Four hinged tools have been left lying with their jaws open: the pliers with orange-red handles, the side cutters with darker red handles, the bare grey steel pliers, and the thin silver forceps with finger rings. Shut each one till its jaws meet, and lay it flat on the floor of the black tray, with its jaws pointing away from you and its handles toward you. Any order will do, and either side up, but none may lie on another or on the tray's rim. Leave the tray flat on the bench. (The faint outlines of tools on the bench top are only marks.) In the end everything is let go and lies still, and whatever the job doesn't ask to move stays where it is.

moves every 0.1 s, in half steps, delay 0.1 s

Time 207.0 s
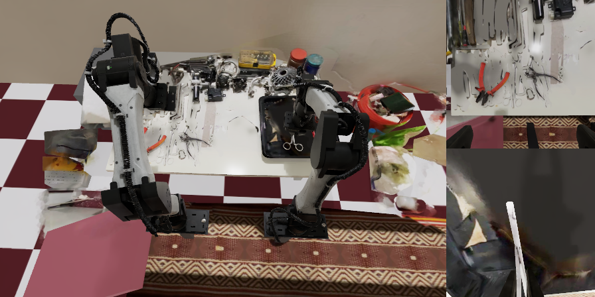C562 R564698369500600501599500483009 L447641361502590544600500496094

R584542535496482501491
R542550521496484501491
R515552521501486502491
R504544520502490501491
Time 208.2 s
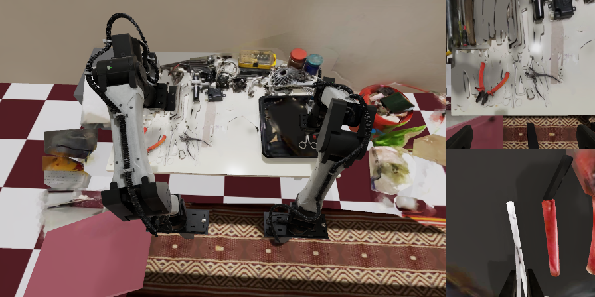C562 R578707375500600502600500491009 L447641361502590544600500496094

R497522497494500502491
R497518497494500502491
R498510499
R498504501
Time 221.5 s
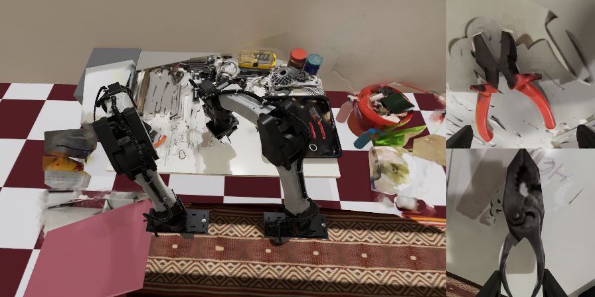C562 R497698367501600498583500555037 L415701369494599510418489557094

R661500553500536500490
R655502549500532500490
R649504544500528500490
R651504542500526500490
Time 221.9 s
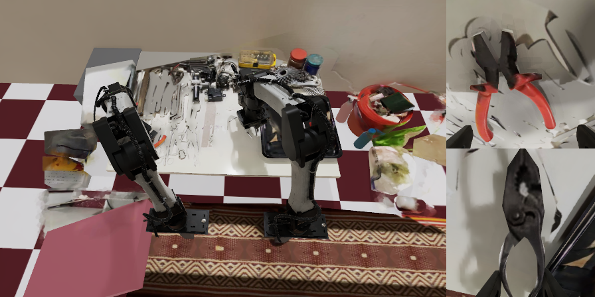C562 R524698376500600498595500532037 L415701369494599510418489557094

R653504541499526498490
R653506541499528498490
R652508545499528498490
R629526544498522499490
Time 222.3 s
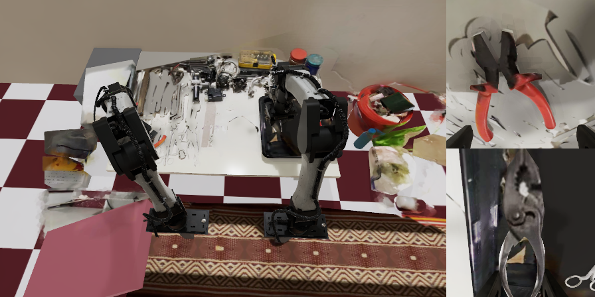C562 R546697382500600499599500514037 L415701369494599510418489557094

R611554535492516500490
R565580514487506500490
R528586508489498499490
R506574506494494500490
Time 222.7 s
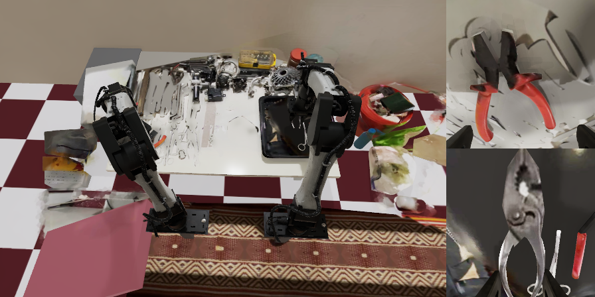C562 R566700387500600500600500498037 L415701369494599510418489557094

R502570501494494500490
R501564498492494500490
R503558495490494501490
R503550495490494501490
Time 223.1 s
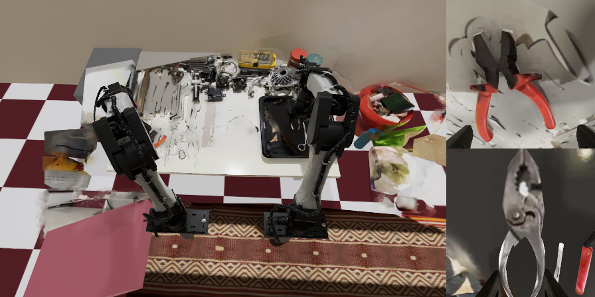C562 R567704389500600502600500498037 L415701369494599510418489557094

R502546493490494501490
R501546491487494500490
R501546489487494500490
R501540489490496501490
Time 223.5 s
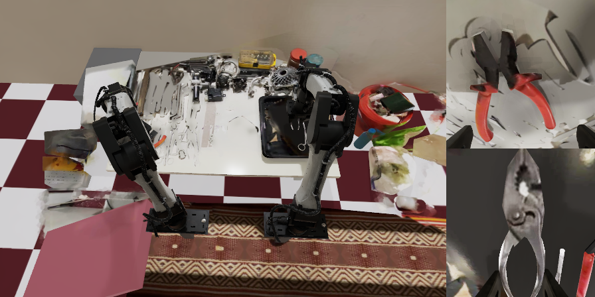C562 R567705389500600502600500499037 L415701369494599510418489557094

R501522491494496500490
R501504498
hold
hold
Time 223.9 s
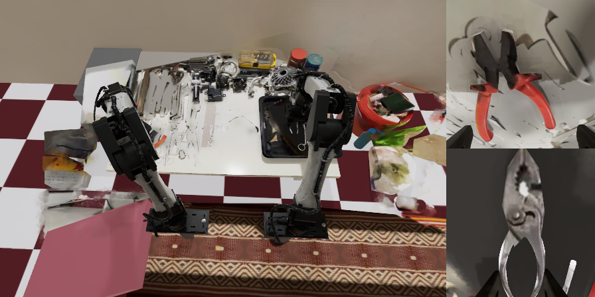C562 R567710388500600498600500501037 L415701369494599510418489557094

hold
hold
R502498501500500500514
R502498501500502500511
R502498501500502500509
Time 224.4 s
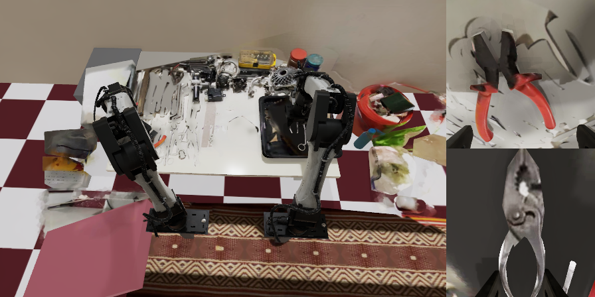C562 R567710388500600498600500502043 L415701369494599510418489557094

hold
hold
hold
R501490502
R500480500
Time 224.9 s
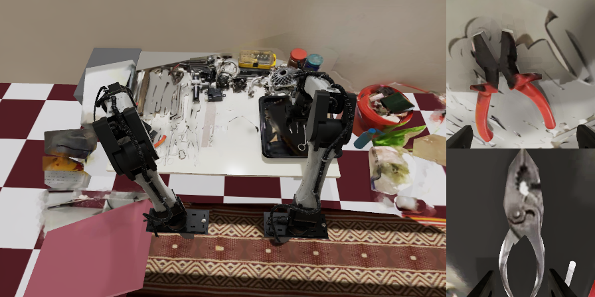C562 R567710388500600499600500502048 L415701369494599510418489557094

R501444498
R501410491
R524374470502496499500 L500502500
R546352444506492500500 L500504500
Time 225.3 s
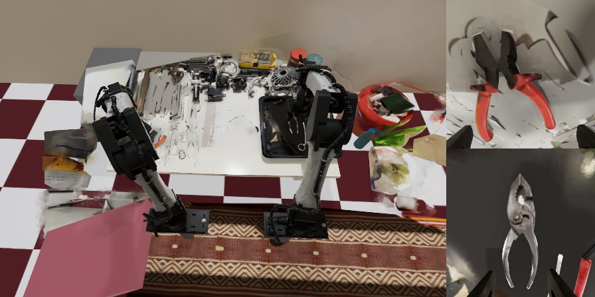C562 R567705391500600501600500502048 L415701369494599510418489557094

R577334411513488502540 L501512498498498499500
R598320403522482504540 L502518493495498497500
R601340400526476504527 L502524493493498496500
R593372400525472507507 L503530491493498496500
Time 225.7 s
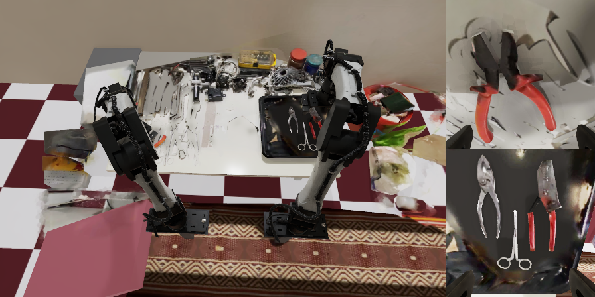C562 R583681382502599510600498503089 L415701369494599510418490557094

R580422406523466508500 L503532491493496496500
R574456413524464509500 L503534491492496494500
R543476437521468508500 L500528494493496496500
R514486458517470509500 L501526496493498496500
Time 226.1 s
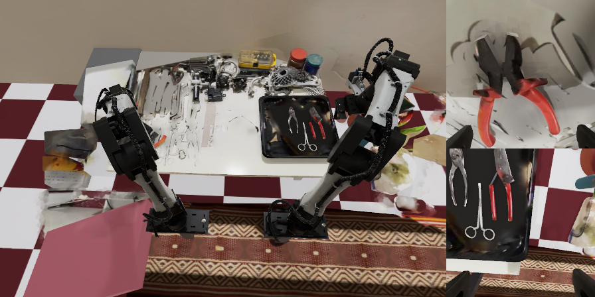C562 R603669367500598521600498509093 L415702368495599510418490556094

R488486487514476506500 L501526496493498496500
R474486497514480506500 L503526495493498496500
R475486499512488505500 L503526495493498496500
R476486497510492505500 L503526495493498496500
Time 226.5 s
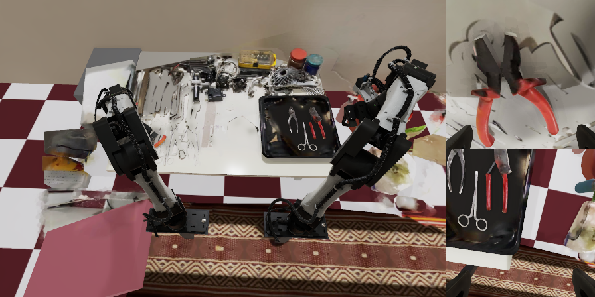C562 R606669364497597523599499517093 L415702368494599510418490556094

R477484499509494503500 L503522495493498496500
R478484496509496503500 L501514496495498497500
R482484497507496502500 L501504498
R489490499505498503500
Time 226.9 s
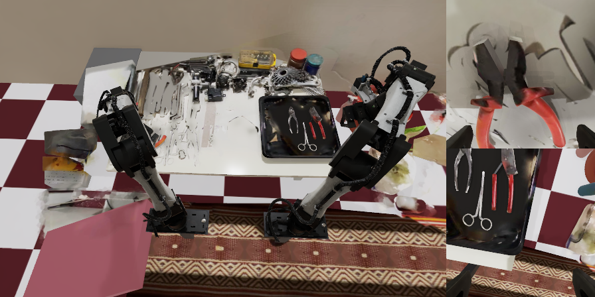C562 R604668363495597525598500519093 L416706367496600507418493556094

R494498502
hold
hold
R502504499
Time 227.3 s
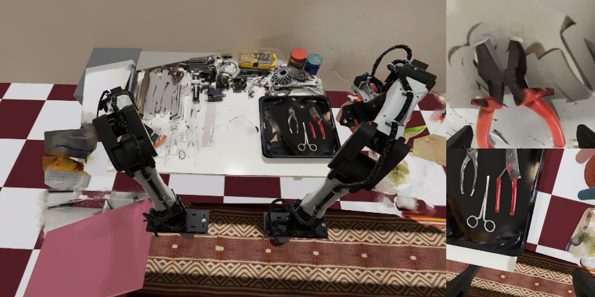C562 R603667364494596528598501520093 L416706367496600507417493556094

R502504499
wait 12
L501504498498500499500
L501510496
L502514493495500497500
L502520493494500495500
L503522491493500496500
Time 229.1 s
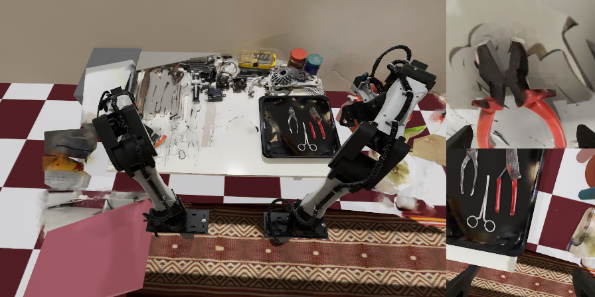C562 R603667364493596527598501520093 L416706367496600506417494556094

L502522493493500496500
L502520493493500498500
L502520493493500496500
L502518493495500497500
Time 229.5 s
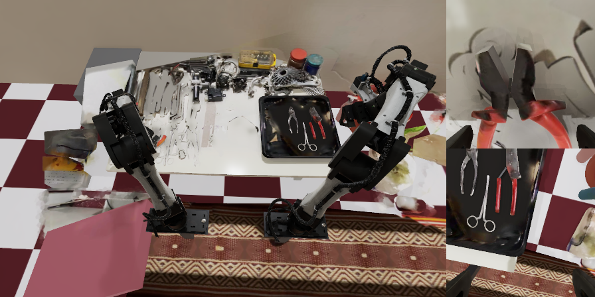C562 R603667364493596527598501520093 L416709366498600502417497556094

L502518493495500497500
L502518493495500497500
L503520491493500496500
L503524491493500496500
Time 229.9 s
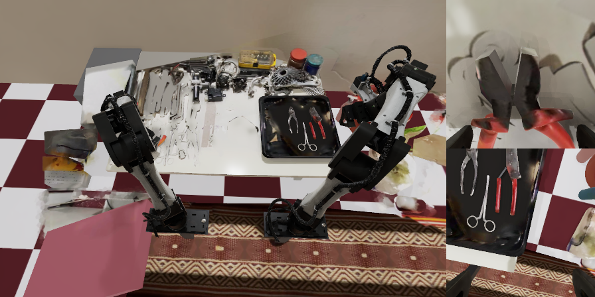C562 R603667364493596527598501520093 L416711366500600500417500556094

L503522491493500496500
L500500500500500500500
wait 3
L500502500500500500460
L500502500500500500460
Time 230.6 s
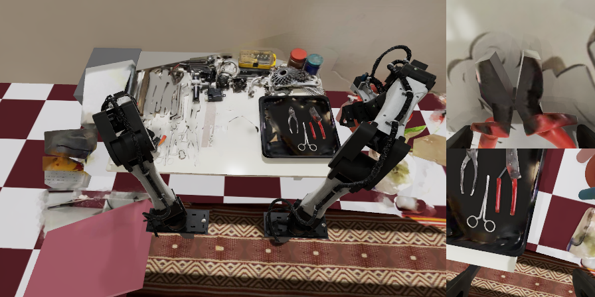C562 R603667364493596527598501520093 L417712366500600500417500556084

L500500500500500500460
L499502498500500500460
L499500498500500500460
L499502498500500500460
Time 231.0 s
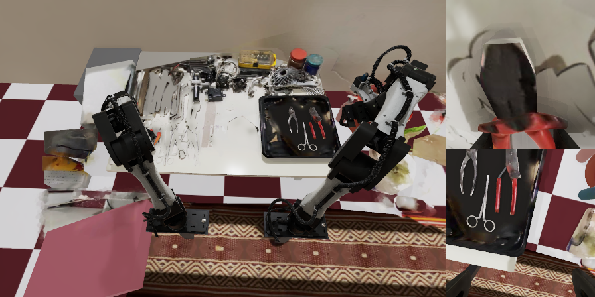C562 R603667364494596527598501520093 L417712366500600500417500556052

L499500498500500500460
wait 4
L499484498
L500468500
L506432500500504500490
L511398501500506500490
L552386511503532503490
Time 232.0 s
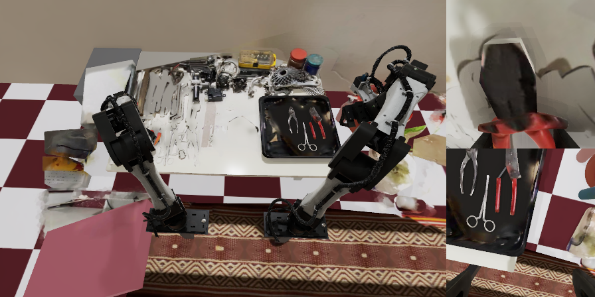C562 R603667364494596527598501520093 L417711365501600498417502556052

L594386519507558504490
L624420516507574502490
L629452513504580501490
L581476506504556501490
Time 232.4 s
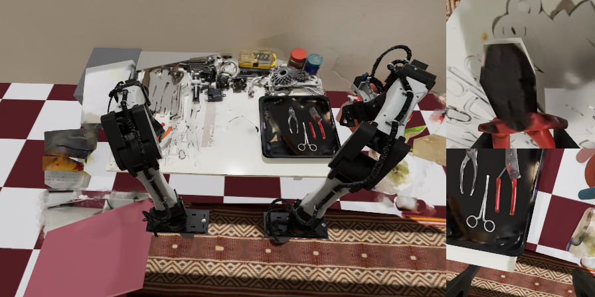C562 R603667364494596527598501520093 L431699367501600498433502575052

L543488497502534501490
L516484497505516503490
L505480503507510502490
L504478505507508504490
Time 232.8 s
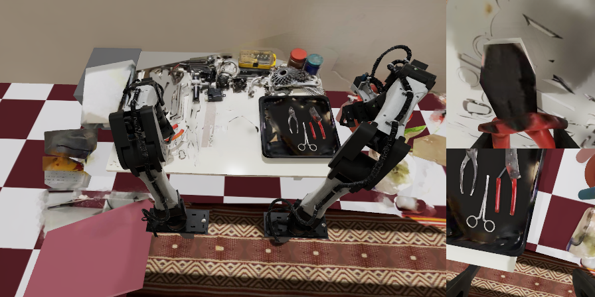C562 R603667364494596527598501520093 L438700367502600496446504584052

L502476506507508504490
L504476505507506504490
L502476506507506504490
L502478506507506504490
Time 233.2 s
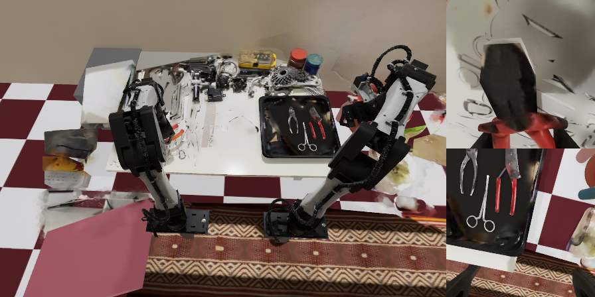C562 R603667364494596527598501520093 L438699367502600496447504585052

L501484504505504503490
L501492502
L501498502
hold
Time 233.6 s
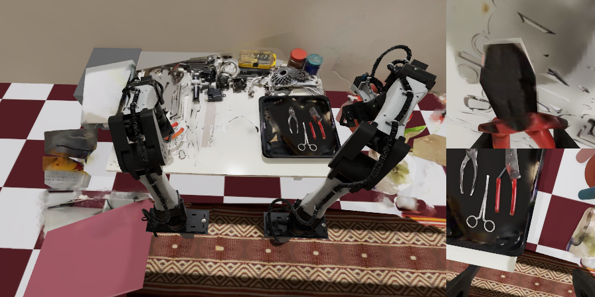C562 R603667364494596527598501520093 L439697367501600499449501586052

hold
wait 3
L514498504502508499490
L531498505502518499490
L580498509502546499490
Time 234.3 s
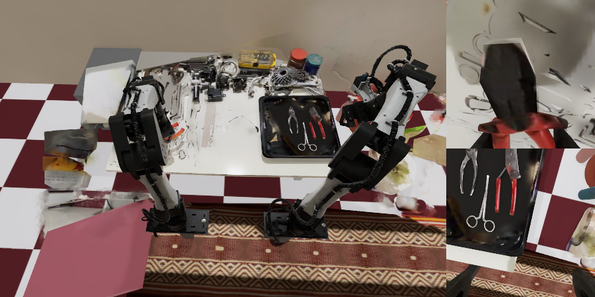C562 R603667364494596527598501520093 L439697367500600499449501586052

L621498513502570499490
L650498513502588499490
L658498512501594498490
L653498516499594498490
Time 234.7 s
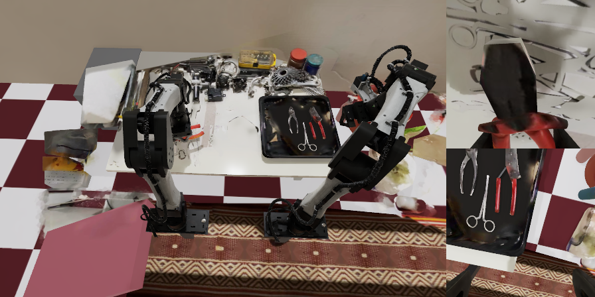C562 R603667364494596527598501520093 L457697369499600499480501598052

L653500522499596498490
L656510523498596499490
L656518517494598502490
L655518515494598502490
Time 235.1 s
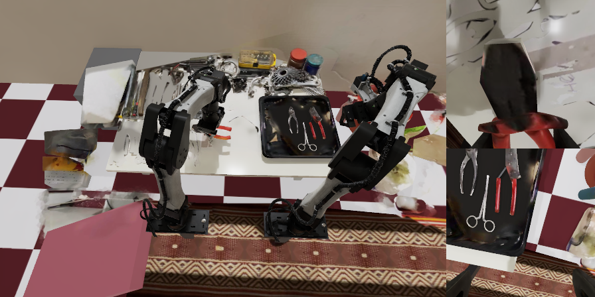C562 R603667364494596527598501520093 L487695371500600501539499592052

L655516515494600502490
L653516516500600500490
L653518514503600497490
L652520512511600495490
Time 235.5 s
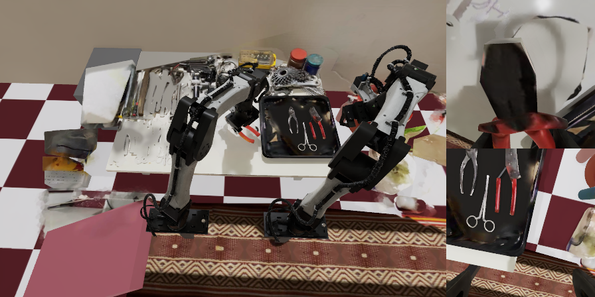C562 R603667364494596527598501520093 L515695374501600503580497560052

L653520514515600493490
L639522516515592493490
L628522521513584496490
L594528519508564500490
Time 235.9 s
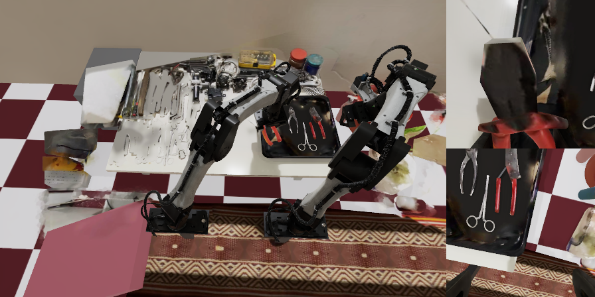C562 R603667364494596527598501520093 L537695375507599508598492519052

L565534516503548503490
L534554508494530508490
L516568505491518511490
L507580504489510512490
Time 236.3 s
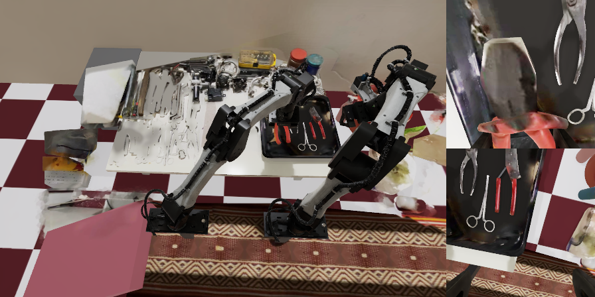C562 R603667364494596527598501520093 L549696377510599509599491491052

L502582501487506512490
L505570503490504507490
L507558504493502504490
L507544504
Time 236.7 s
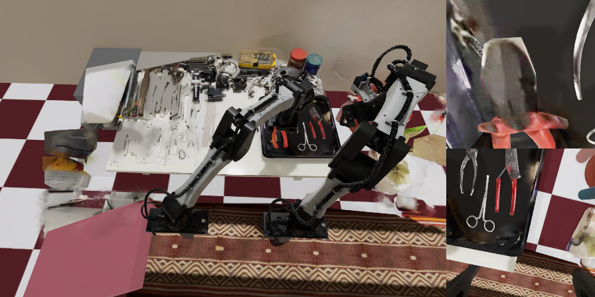C562 R603667364494596527598501520093 L549706376503600503599498487052

L510536505
L511532507
L511530507
L511530507
L510530505
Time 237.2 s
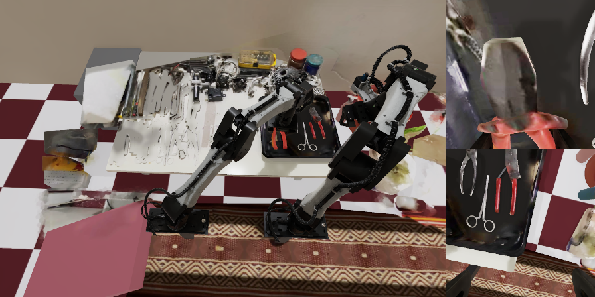C562 R603667364494596527598501520093 L549708376502600502599498487052

L510530505
L508526506
L508516506
L511502507
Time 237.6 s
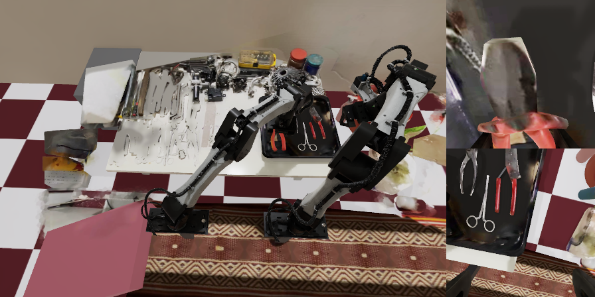C562 R603667364494596527598501520093 L549711376500600501599500487052

L511500507
L507500504
L505500503
hold
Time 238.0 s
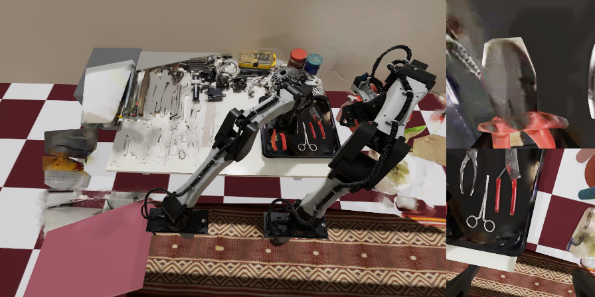C562 R603667364494596527598501520093 L549711376501600501599499487052

hold
L501500502500500500519
L501500502500500500519
L501500502500500500517
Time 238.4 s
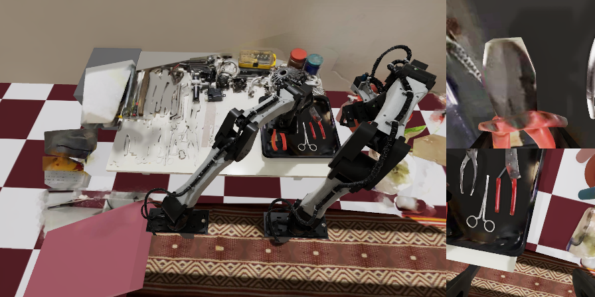C562 R603667364494596527598501520093 L550711377502600502599498487061

L497504497
L492506494
L492506494
L492506494
L494494494499500502500
L494482494500500500500
L494442495506500492500
L494402495514500485500
